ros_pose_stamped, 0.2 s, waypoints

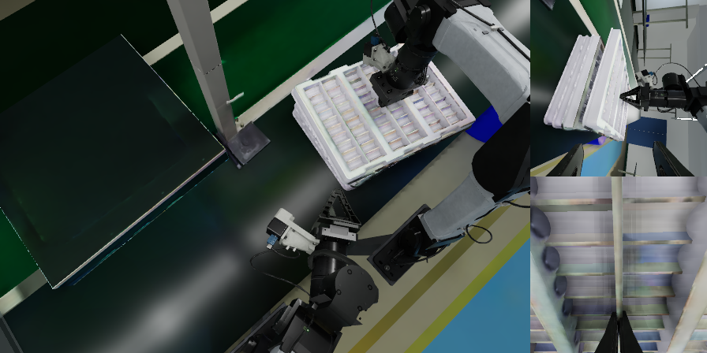R 309 -324 133, -5 2 -100, -13 -99 -2, 4. L 180 -63 198, 71 -65 -27, 18 -20 96, 64. Camera 169 97 733, 22 -14 -96, -54 -84 0
right_pose: {position: {x: 0.3094, y: -0.3241, z: 0.1329}, orientation: {x: -0.997, y: 0.067, z: 0.028, w: 0.011}}
right_gripper: {position: 0.0040}
left_pose: {position: {x: 0.1797, y: -0.0629, z: 0.1976}, orientation: {x: 0.734, y: 0.309, z: 0.250, w: 0.551}}
left_gripper: {position: 0.0638}

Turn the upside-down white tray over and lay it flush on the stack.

right_pose: {position: {x: 0.3186, y: -0.3453, z: 0.1301}, orientation: {x: -1.000, y: 0.017, z: 0.012, w: 0.003}}
right_gripper: {position: 0.0000}
left_pose: {position: {x: 0.1778, y: -0.0649, z: 0.2017}, orientation: {x: 0.733, y: 0.306, z: 0.243, w: 0.557}}
left_gripper: {position: 0.0639}
